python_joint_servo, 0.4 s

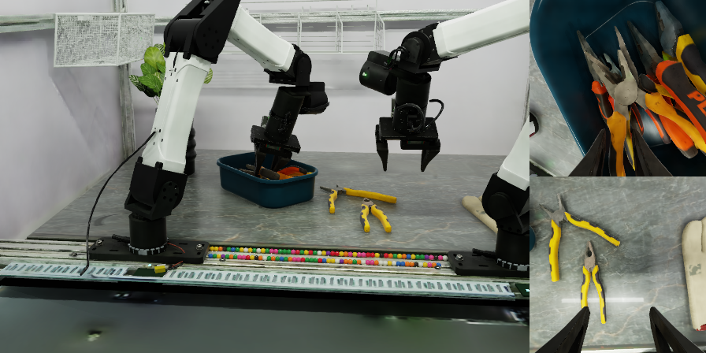R joints 50 72 53 -56 19 48, 202 -150 116, 40 -3 -92, -2 -100 2, 67. L joints -39 110 83 -66 -21 -54, 300 132 66, 17 32 -93, 27 -93 -27, 30. Camera -854 29 394, 96 8 -28, 9 -100 0
right.servo_j([0.878, 1.255, 0.930, -0.983, 0.327, 0.844])
right.gripper.move(0.067)
left.servo_j([-0.689, 1.922, 1.441, -1.148, -0.372, -0.945])
left.gripper.move(0.030)

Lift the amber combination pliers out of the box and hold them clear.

right.servo_j([0.878, 1.255, 0.930, -0.982, 0.330, 0.844])
right.gripper.move(0.068)
left.servo_j([-0.682, 1.928, 1.431, -1.132, -0.375, -0.940])
